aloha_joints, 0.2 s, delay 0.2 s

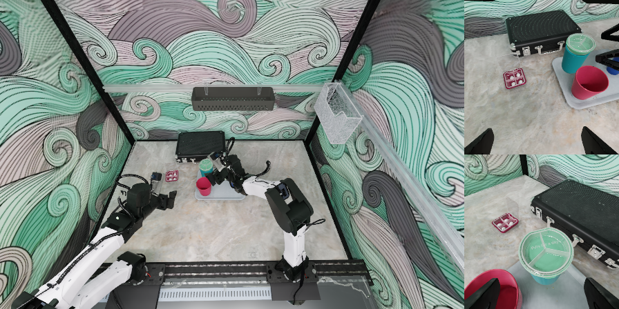R joints 33 111 65 17 -15 -6, 426 28 133, 58 68 -45, 76 -65 -1, 88. L joints -19 48 32 -18 -6 -2, 284 220 176, 81 -18 -56, -23 -97 -2, 92. Camera -122 -56 898, 64 -2 -77, -1 -100 1
[-0.335, 0.836, 0.550, -0.311, -0.098, -0.042, 0.99, 0.580, 1.942, 1.142, 0.305, -0.259, -0.111, 0.95]

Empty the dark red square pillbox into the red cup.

[-0.244, 1.161, 0.442, 0.185, -0.112, -0.050, 1.00, 0.536, 1.662, 0.980, 0.145, -0.173, -0.070, 0.96]
